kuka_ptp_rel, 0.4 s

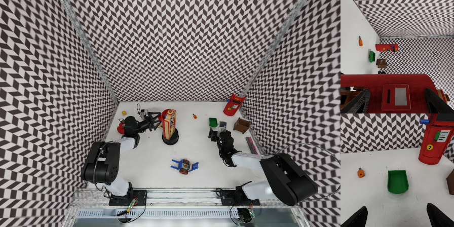R joints 18 86 22 42 25 7, 377 -254 98, 93 -13 -34, -12 -99 4, 84. L joints -5 96 41 57 54 -90, 399 140 207, 52 -85 1, -1 1 100, 77. Camera -44 66 797, 63 1 -78, 0 -100 -1

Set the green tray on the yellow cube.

R: PTP_REL {A1 -3.03, A2 14.99, A3 -0.15, A4 15.41, A5 -3.01, A6 -0.79}
R: GRIP(84.6)
L: GRIP(77.7)
